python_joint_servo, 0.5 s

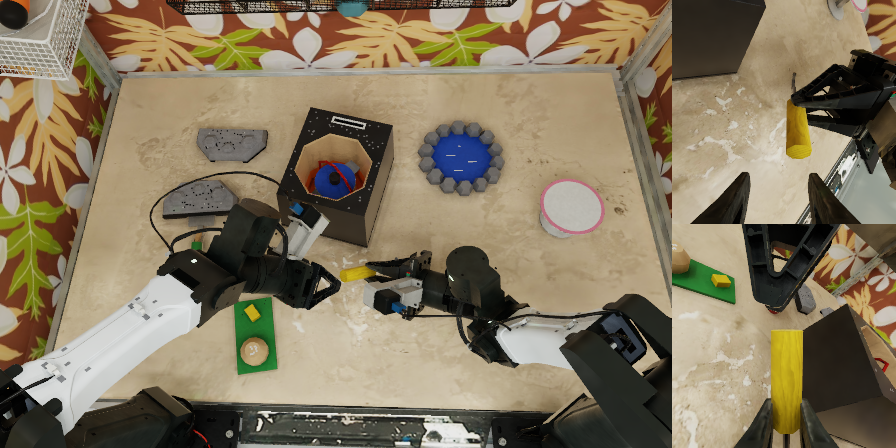R joints 36 94 22 52 -29 -52, 254 -14 93, 36 88 -32, 78 -10 62, 19. L joints -32 76 45 -24 30 -15, 228 63 124, 14 -68 -72, -49 -68 55, 46. Camera 3 0 866, 40 6 -91, 3 -100 -5
right.servo_j([0.634, 1.632, 0.381, 0.901, -0.514, -0.900])
right.gripper.move(0.019)
left.servo_j([-0.559, 1.327, 0.782, -0.424, 0.516, -0.260])
left.gripper.move(0.046)

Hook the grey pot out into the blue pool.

right.gripper.move(0.000)
left.servo_j([-0.557, 1.321, 0.806, -0.417, 0.550, -0.251])
left.gripper.move(0.045)
